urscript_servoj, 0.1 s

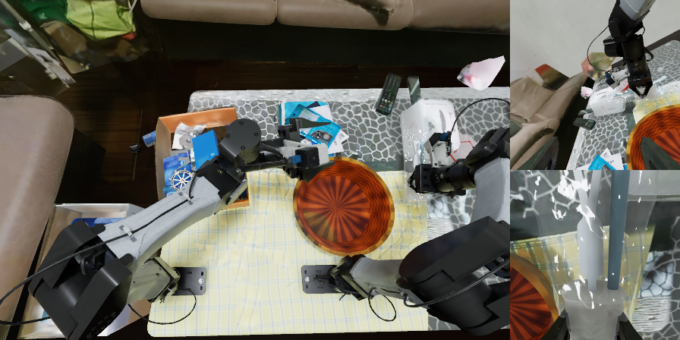R joints -45 91 69 -58 -6 -37, 236 -440 122, 19 -4 -98, -13 -99 2, 39. L joints -41 89 52 36 38 32, 270 -149 292, 18 -98 -2, -84 -15 -52, 78. Camera 54 1 736, 34 -1 -94, -1 -100 1
servoj([-0.7858, 1.5930, 1.2032, -1.0115, -0.1075, -0.6476]) # right
rq_move(146) # right
servoj([-0.7199, 1.5536, 0.9044, 0.6285, 0.6635, 0.5613]) # left
rq_move(38) # left

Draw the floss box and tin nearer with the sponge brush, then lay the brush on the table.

servoj([-0.7224, 1.5431, 1.3040, -1.0748, -0.1228, -0.8509]) # right
rq_move(255) # right
